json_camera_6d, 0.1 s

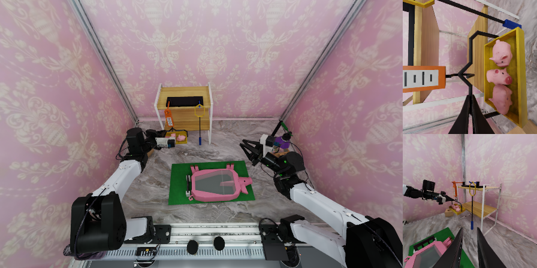R 190 44 618, -78 -55 30, 62 -60 51, 25. L -198 -10 737, 40 -49 78, 3 85 52, 6. Camera 797, 0 -63 -77
{"right": {"position": [0.190, 0.044, 0.618], "rotation": [0.101, -0.580, -0.808, 0.616, -0.601, 0.508], "gripper": 0.025}, "left": {"position": [-0.198, -0.010, 0.737], "rotation": [0.916, 0.190, -0.353, 0.025, 0.852, 0.523], "gripper": 0.006}}

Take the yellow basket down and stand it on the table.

{"right": {"position": [0.190, 0.044, 0.618], "rotation": [0.102, -0.578, -0.809, 0.617, -0.601, 0.507], "gripper": 0.025}, "left": {"position": [-0.196, -0.013, 0.734], "rotation": [0.912, 0.196, -0.361, 0.029, 0.847, 0.531], "gripper": 0.000}}
